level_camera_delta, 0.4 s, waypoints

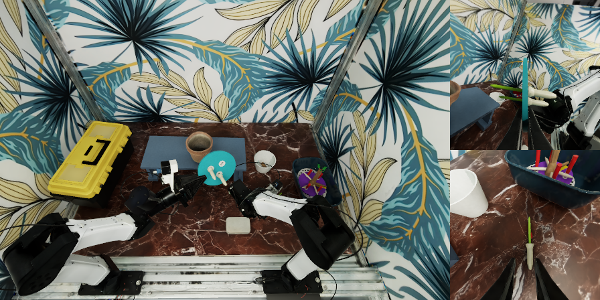R 192 826 398, 52 69 50, 65 6 -75, 30. L -61 607 369, 86 -24 45, 35 -38 -86, 6. Camera 882, 2 78 62, 100 -2 0

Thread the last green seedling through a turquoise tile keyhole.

R508500495498500494501 L500500499500500500494
